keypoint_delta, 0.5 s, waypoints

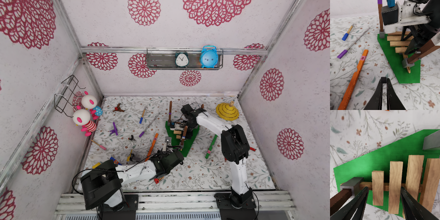R 131 863 469, -27 96 -1, 10 3 99, 66. L 29 816 350, 10 61 79, 99 1 -14, 10. Camera 909, 1 79 62, 100 -2 0

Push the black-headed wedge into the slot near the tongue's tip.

R511456499502502497503501506 L500500500490500501510500499
